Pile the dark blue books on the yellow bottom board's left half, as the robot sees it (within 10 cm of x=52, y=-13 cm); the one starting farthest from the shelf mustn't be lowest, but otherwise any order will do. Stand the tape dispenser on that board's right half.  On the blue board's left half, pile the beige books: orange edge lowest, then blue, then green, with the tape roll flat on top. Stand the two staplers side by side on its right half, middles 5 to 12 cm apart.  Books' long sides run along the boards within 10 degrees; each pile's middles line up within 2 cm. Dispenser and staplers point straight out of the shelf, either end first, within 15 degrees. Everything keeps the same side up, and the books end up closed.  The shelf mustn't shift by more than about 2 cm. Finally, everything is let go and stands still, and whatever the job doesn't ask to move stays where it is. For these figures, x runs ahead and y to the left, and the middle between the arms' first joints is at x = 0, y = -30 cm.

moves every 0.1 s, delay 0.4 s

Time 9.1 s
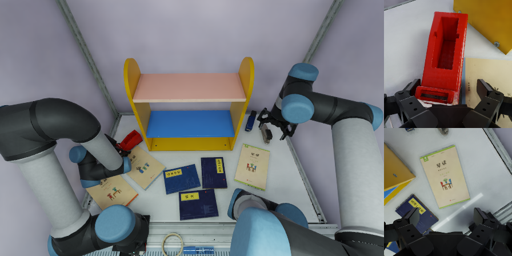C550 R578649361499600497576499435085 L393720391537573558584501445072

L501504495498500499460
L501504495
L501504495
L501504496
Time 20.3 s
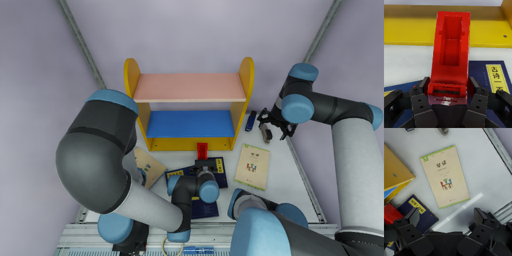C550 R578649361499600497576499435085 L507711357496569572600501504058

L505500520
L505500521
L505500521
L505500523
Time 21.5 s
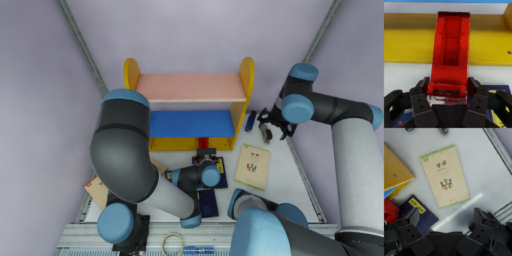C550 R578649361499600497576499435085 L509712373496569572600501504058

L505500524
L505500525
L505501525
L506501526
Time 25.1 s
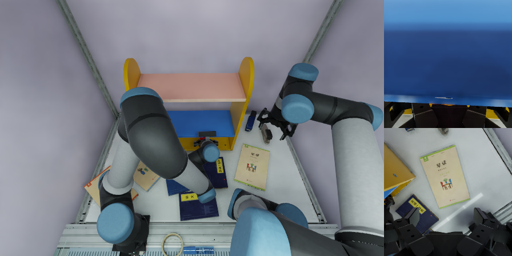C550 R578649361499600497576499435085 L512715400496569572600501504058

L501499502500500500520
L501499502500500500518
hold
hold
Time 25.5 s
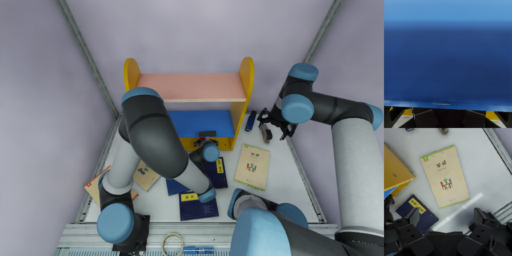C550 R578649361499600497576499435085 L512715400496569572600501504060

hold
hold
hold
hold
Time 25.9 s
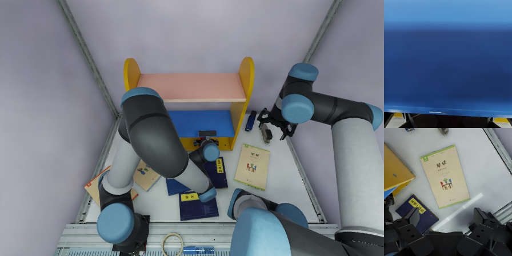C550 R578649361499600497576499435085 L512715401497569572600501504078

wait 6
L500499493
L500498488
L500496482
L500494479
L500493477
L500492476
L500493478
L500479473
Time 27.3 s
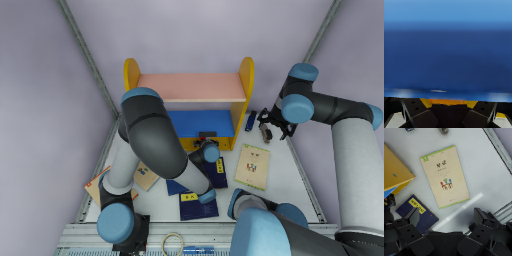C550 R578649361499600497576499435085 L512715398496570572600502504078

L500465467
L501450462
L500440458
L500450467
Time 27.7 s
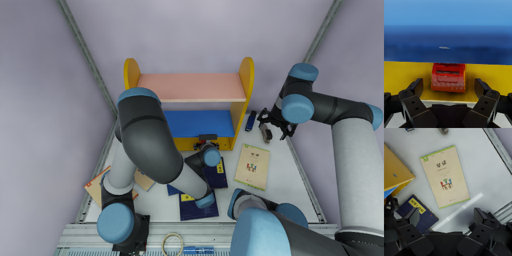C550 R578649361499600497576499435085 L512713392496570572600502504078

L499464477
L499479487
L499488494
L500494497
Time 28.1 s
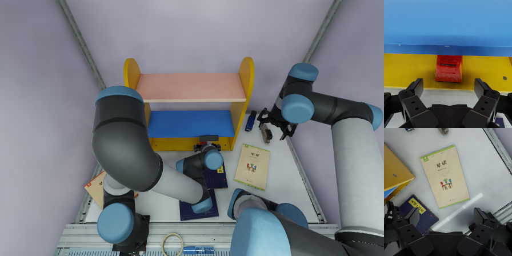C550 R578649361499600497576499435085 L513702383496570572600502504078

L500496498
L500498499
hold
hold
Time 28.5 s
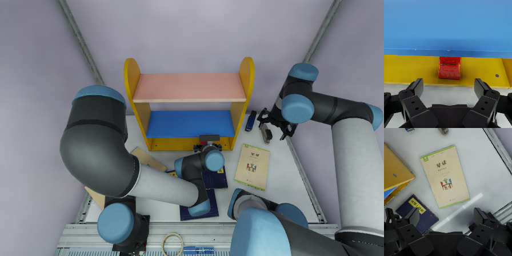C550 R578649361499600497576499435085 L512697380496569572600502504078

hold
hold
L505493501499501499500
L516471502498504498500
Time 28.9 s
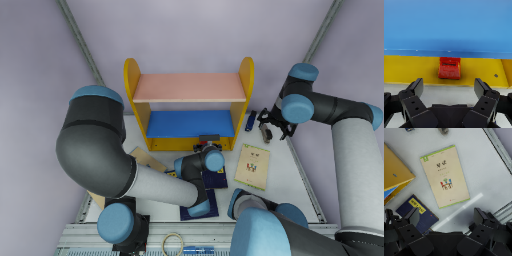C550 R578649361499600497576499435085 L512696380496569572600501504078

L530436504496508497500
L540393504494512495500
L535404504495511495500
L531371501495514493500
L520399500496511495500
L511368497497515493500
L505396497498511495500
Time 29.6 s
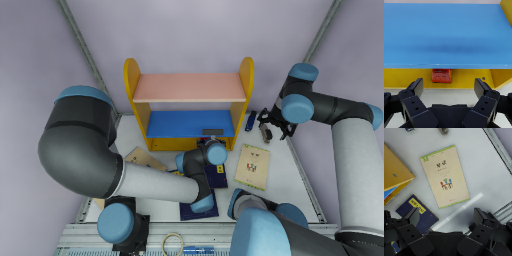C550 R578649361499600497576499435085 L520681381503572570600499497078

L493368492498515493500
L491398493499511495500
L480380489499513494500
L471380486500514494500
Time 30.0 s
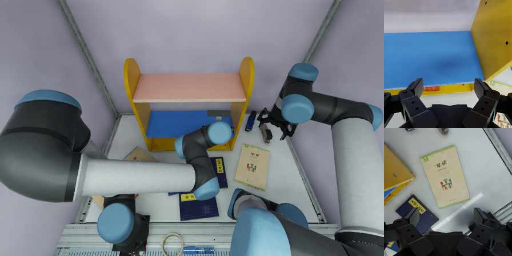C550 R578649361499600497576499435085 L525654380514574566599494486078

L470394486501512495500
L475421489501509496500
L483450493501506497500
L490472496500503498500
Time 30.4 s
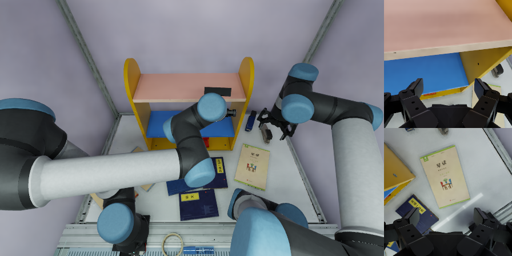C550 R578649361499600497576499435085 L522627378524574563597489476078

L495485498
L497492500
L499495500
L499497501
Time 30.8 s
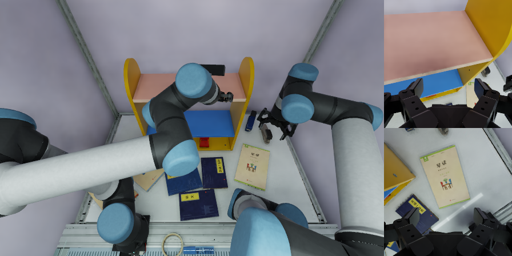C550 R578649361499600497576499435085 L516609376531572562594486469078

L500498500
hold
hold
L496502505
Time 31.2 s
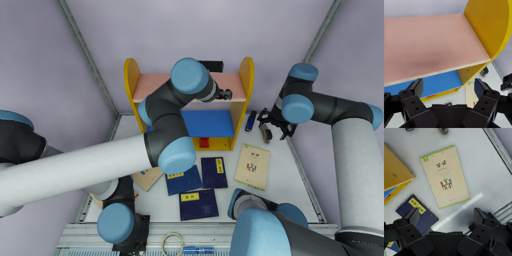C550 R578649361499600497576499435085 L516608375532572561594485469078

L484506519500500503500
L465511538500500505500
L442516558500501507500
L419521573500501509500
L400523582500502510500
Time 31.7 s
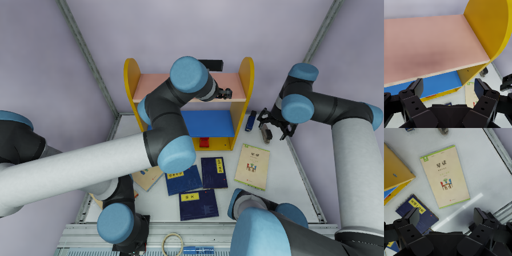C550 R578649361499600497576499435085 L515607376532572561594485469078

L417519564500502508500
L410519562501502507500
L409517555502502507500
L410516549502502506500
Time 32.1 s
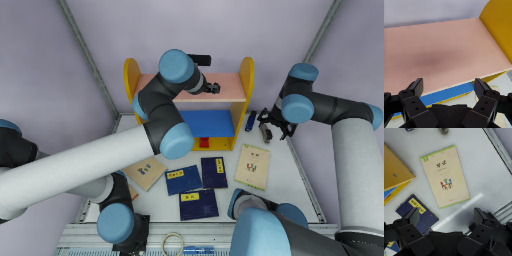C550 R578649361499600497576499435085 L501610390528574561594491468078

L424514539502502505500
L446511526502501504500
L468509515
L483508507
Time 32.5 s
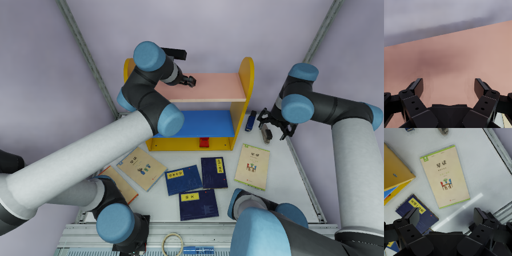C550 R578649361499600497576499435085 L479613405525574562594496467078

L492507503
L497507501
L499506501
L500505500
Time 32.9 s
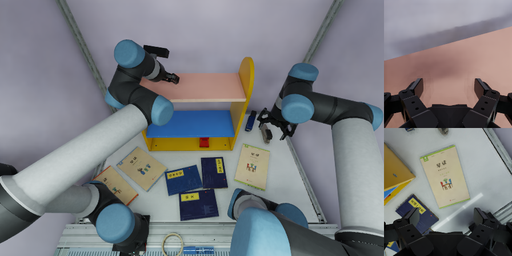C550 R578649361499600497576499435085 L467614412523574563594500466078

L500504500
L500503500
hold
hold
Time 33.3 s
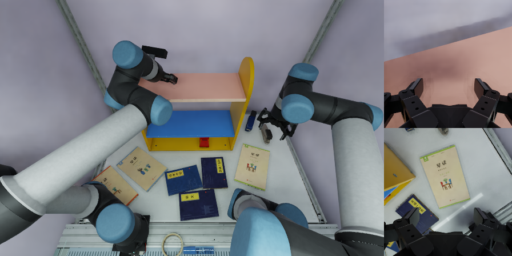C550 R578649361499600497576499435085 L466615412523574563594500466078

hold
hold
hold
hold
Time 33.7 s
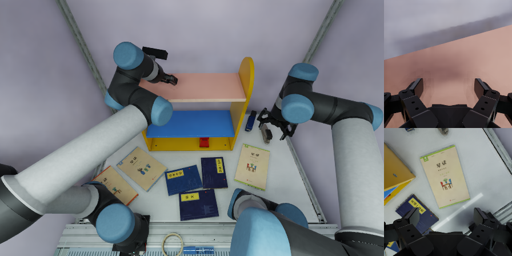C550 R578649361499600497576499435085 L466616412523574563594500466078

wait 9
L500501500
L500503500
L500505500
L500506500
L500508500
L500509500
L500509500
L500509500
L500509500
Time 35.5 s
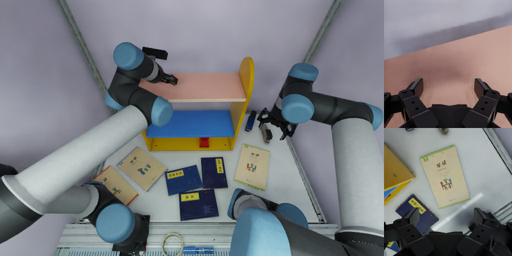C550 R578649361499600497576499435085 L466616412523574563594500466078

L500509500
L500509500
L500509499
L500509499
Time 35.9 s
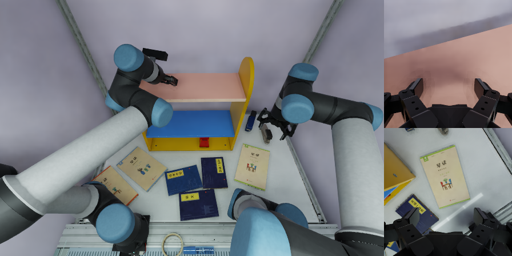C550 R578649361499600497576499435085 L466617412523574563594500466078

L500509499
L500509500
L500508500
L500508500
